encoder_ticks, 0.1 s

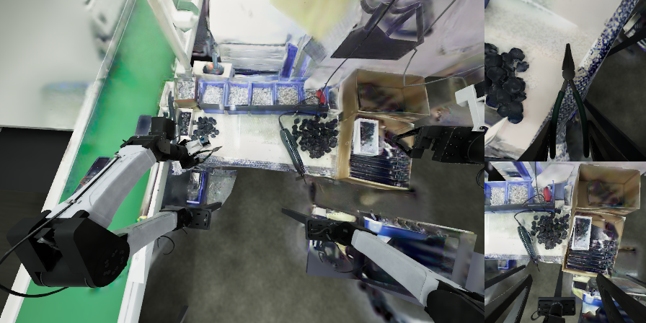R joints -12 77 98 -83 -6 -11, 280 -352 321, 49 1 -87, 1 -100 0, 95. L joints 5 84 49 -47 20 63, 265 275 71, 17 -33 -93, -87 -50 2, 51. Camera 122 55 642, 23 5 -97, 8 -100 -3
1909,2923,3169,1102,1980,1917,95,2104,3002,2605,1516,2276,2765,51

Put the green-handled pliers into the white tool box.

1909,2923,3169,1102,1980,1917,95,2141,3004,2632,1476,2264,2760,10
